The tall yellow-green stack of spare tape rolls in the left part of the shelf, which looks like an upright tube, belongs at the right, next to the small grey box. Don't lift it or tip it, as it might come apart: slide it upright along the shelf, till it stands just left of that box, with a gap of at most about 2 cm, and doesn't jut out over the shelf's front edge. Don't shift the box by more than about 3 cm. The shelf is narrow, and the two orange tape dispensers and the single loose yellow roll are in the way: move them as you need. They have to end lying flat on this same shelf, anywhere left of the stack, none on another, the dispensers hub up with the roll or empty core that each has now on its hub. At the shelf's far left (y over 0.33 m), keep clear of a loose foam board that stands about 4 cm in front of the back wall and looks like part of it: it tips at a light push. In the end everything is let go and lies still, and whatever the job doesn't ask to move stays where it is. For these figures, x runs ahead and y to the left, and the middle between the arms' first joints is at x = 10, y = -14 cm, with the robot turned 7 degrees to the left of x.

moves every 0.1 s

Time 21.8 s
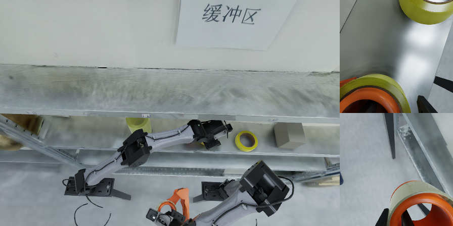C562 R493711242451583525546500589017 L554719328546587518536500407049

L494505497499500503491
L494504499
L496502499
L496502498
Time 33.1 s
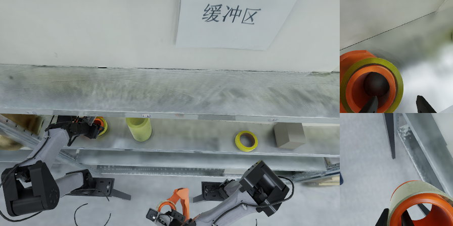C562 R493711242451583525546500589017 L411709339525585546591495459051

L516457535517483494500
L523466535514480493500
L528470538516480490500
L529470541520480488500
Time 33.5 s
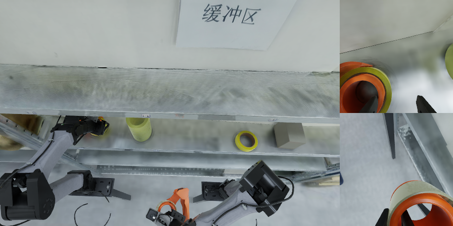C562 R493711242451583525546500589017 L418706341521583551596492474051

L533474541526483485506
L538476541532485482506
L541484535533489481500
L542488532533492481500
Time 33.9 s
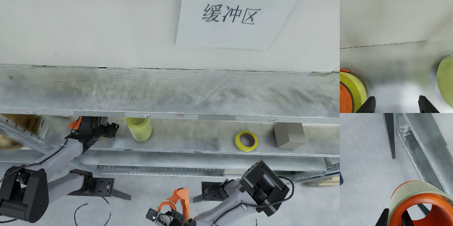C562 R493711242451583525546500589017 L429715342522576561597485484056

L536490532528495484500
L531492531523498487500
L523484535520499490500
L519480534517501491500
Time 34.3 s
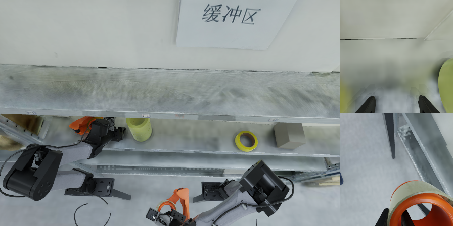C562 R493711242451583525546500589017 L435724343524571566597480485056

L515479526513502493500
L514479518510503495500
L514479515508504495500
L513480515508503496500
L512480515508503496500
L513480515508503496500
L513480515508503495500
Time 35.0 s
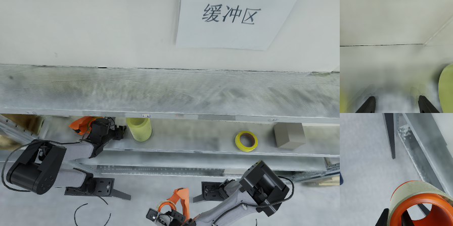C562 R493711242451583525546500589017 L435724345525569568597480485056

L512480515508503496500
L511481514508503496500
L509484511507502497500
L507488507505502497500
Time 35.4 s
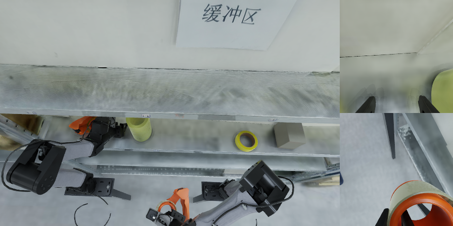C562 R493711242451583525546500589017 L438721348528566570596478482056

L504492505504501498500
L502495503
L501497502
hold
